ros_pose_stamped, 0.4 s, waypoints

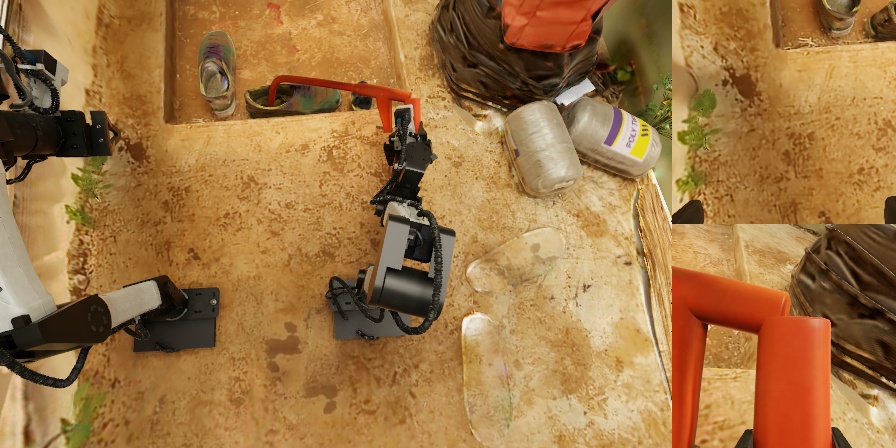R 371 -344 136, 92 -28 -26, -17 -91 39, 36. L 279 273 312, 48 -1 -88, -2 -100 0, 94. Camera -36 -118 853, 25 -4 -97, -6 -100 3
right_pose: {position: {x: 0.3707, y: -0.3437, z: 0.1355}, orientation: {x: 0.792, y: 0.048, z: 0.570, w: 0.212}}
right_gripper: {position: 0.0364}
left_pose: {position: {x: 0.2788, y: 0.2731, z: 0.3121}, orientation: {x: 0.969, y: -0.010, z: 0.246, w: 0.002}}
left_gripper: {position: 0.0940}

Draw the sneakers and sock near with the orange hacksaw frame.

right_pose: {position: {x: 0.3726, y: -0.3505, z: 0.1627}, orientation: {x: 0.775, y: 0.004, z: 0.601, w: 0.196}}
right_gripper: {position: 0.0000}
left_pose: {position: {x: 0.2787, y: 0.2731, z: 0.3122}, orientation: {x: 0.969, y: -0.010, z: 0.246, w: 0.002}}
